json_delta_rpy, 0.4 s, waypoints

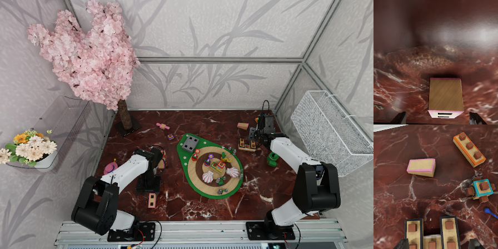R 434 -312 135, 68 -15 -72, -24 -97 -2, 55. L 150 233 46, -23 1 -97, -1 -100 -1, 55. Camera -128 68 882, 64 -1 -77, -1 -100 0

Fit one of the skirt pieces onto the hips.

{"right": {"position": {"x": 4.8, "y": -0.2, "z": 5.8}, "rotation": {"roll": -0.1, "pitch": -1.6, "yaw": -0.1}}, "left": {"position": {"x": 4.3, "y": -5.6, "z": -26.5}, "rotation": {"roll": -0.8, "pitch": -1.9, "yaw": -0.5}, "grip": 0.60}}
